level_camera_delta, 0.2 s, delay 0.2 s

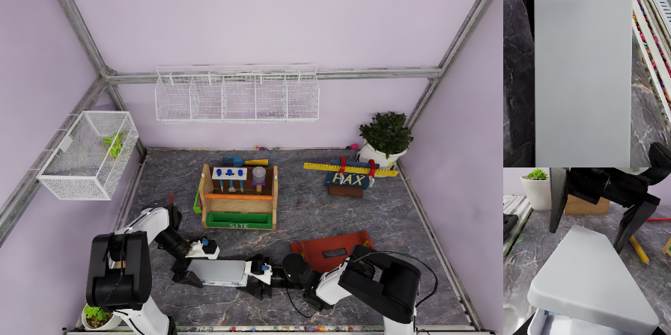R -41 813 242, -96 25 13, 12 -7 99, 67. L -157 808 256, 61 71 -35, -23 -27 -94, 88. Camera 872, -1 77 64, 100 2 0

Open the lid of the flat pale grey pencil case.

R500499501500500500483 L496495499521494509501
